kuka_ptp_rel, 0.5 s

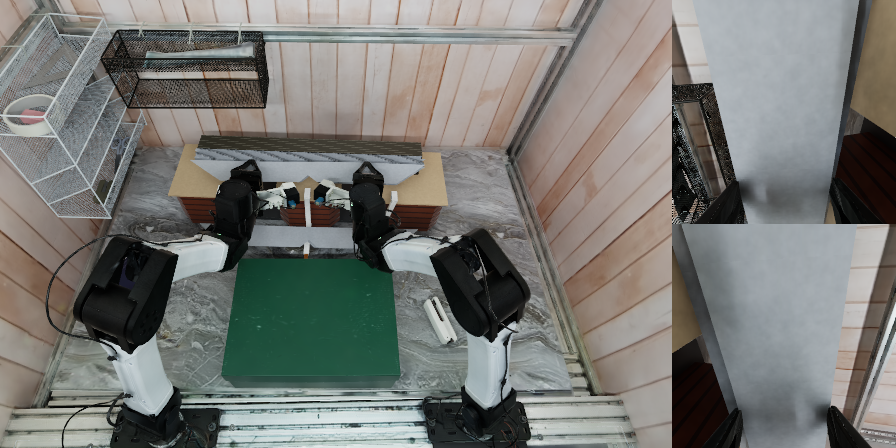R joints 33 113 63 38 35 -82, 504 -104 175, 98 -7 -17, 17 -5 98, 59. L joints -21 108 56 39 -18 86, 513 160 174, 98 -5 -19, -19 2 -98, 59. Camera -123 -11 898, 56 -2 -83, -2 -100 1

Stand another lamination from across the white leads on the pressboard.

R: PTP_REL {A1 -0.10, A2 2.24, A3 0.54, A4 0.39, A5 0.00, A6 0.21}
R: GRIP(48.7)
L: PTP_REL {A1 0.23, A2 2.48, A3 0.27, A4 1.20, A5 -0.09, A6 0.04}
L: GRIP(48.7)
